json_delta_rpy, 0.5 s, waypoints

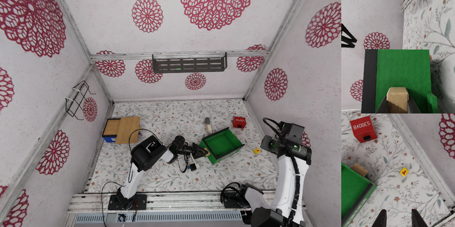R 206 -425 229, 50 -29 -82, -51 -86 -1, 31. L 234 -138 80, -13 -98 -12, -3 13 -99, 22. Camera -115 52 888, 64 1 -77, -2 -100 -3

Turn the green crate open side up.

{"right": {"position": {"x": 0.1, "y": -0.6, "z": 0.0}, "rotation": {"roll": 0.0, "pitch": -0.2, "yaw": 0.3}, "grip": 0.32}, "left": {"position": {"x": 1.1, "y": -0.2, "z": -2.5}, "rotation": {"roll": 0.4, "pitch": 0.3, "yaw": -0.1}, "grip": 0.00}}
